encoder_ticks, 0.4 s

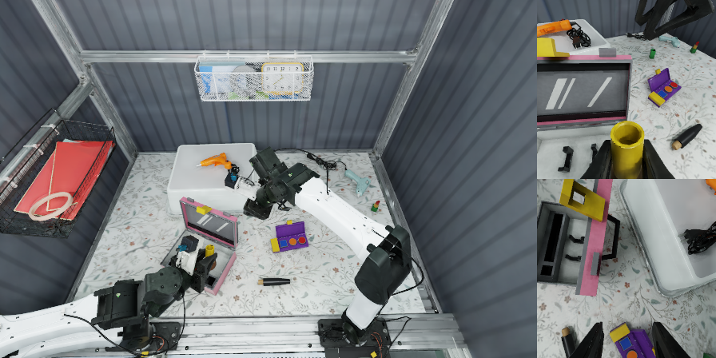R joints 40 96 93 -56 -13 -29, 296 -7 229, 25 51 -82, 94 -33 8, 42. L joints -72 36 25 -19 -37 -21, 164 106 183, 78 -50 -39, -52 -85 6, 23. Camera -133 -60 867, 64 0 -77, -2 -100 -1
2502,3144,3111,1412,1903,1720,42,1223,2453,2329,1836,1631,1805,23

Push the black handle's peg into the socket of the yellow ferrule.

2515,3051,2958,1417,1862,1653,40,1223,2453,2329,1836,1631,1805,0
